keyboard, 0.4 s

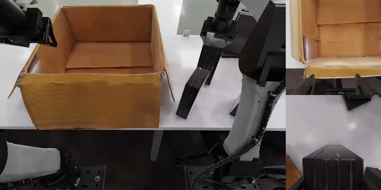R 284 377 553, 17 95 27, 91 -5 -41, 73. L -262 247 355, 0 89 45, 100 0 0, 68. Camera 555, 0 79 61, 100 0 0

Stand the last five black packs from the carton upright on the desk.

R> x41
